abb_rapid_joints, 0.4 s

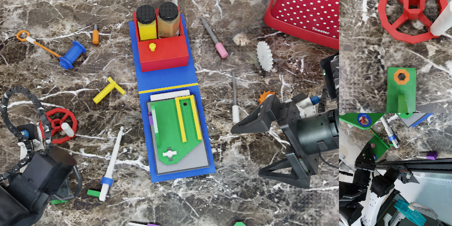R joints 13 68 66 -78 -49 53, 172 -136 233, -5 77 -64, -61 -53 -59, 94. L joints -38 46 25 -47 -25 -45, 176 253 63, 51 11 -85, 20 -98 -1, 23. Camera 1 -2 853, 36 1 -93, 0 -100 -1
T_ROB_R: MoveAbsJ [12.6,68.4,66.5,-77.8,-49.0,53.0], vmax, fine, tool0;
T_ROB_R: g_MoveTo 94.1;
T_ROB_L: MoveAbsJ [-37.7,46.1,25.0,-47.2,-24.8,-44.7], vmax, fine, tool0;
T_ROB_L: g_MoveTo 23.0;

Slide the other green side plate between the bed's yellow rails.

T_ROB_R: g_MoveTo 94.8;
T_ROB_L: MoveAbsJ [-37.4,46.1,24.9,-46.4,-22.8,-43.3], vmax, fine, tool0;
T_ROB_L: g_MoveTo 22.7;
